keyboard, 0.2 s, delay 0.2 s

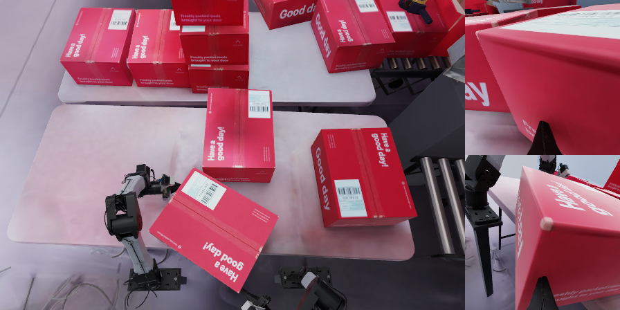R 47 1130 -28, -68 18 71, 66 -25 70, 0. L -205 1145 381, 97 21 12, 11 8 -99, 0. Camera 1248, 1 91 42, 100 -1 0

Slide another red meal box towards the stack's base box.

R> a1 s3 L> d5 w1 e1
